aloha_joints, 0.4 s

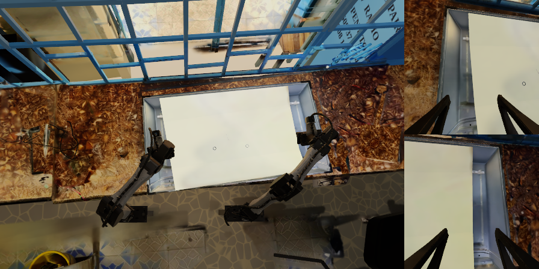R joints -44 119 112 -57 -22 -47, 402 -609 188, 56 -1 -83, 12 -99 9, 79. L joints -38 87 73 -47 -18 -42, 324 121 188, 55 -5 -83, 12 -98 13, 80. Camera 13 2 1656, 25 -5 -97, 0 -100 5
[-0.664, 1.515, 1.274, -0.823, -0.309, -0.741, 0.86, -0.766, 2.069, 1.955, -1.003, -0.385, -0.819, 0.85]

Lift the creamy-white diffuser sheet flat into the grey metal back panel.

done
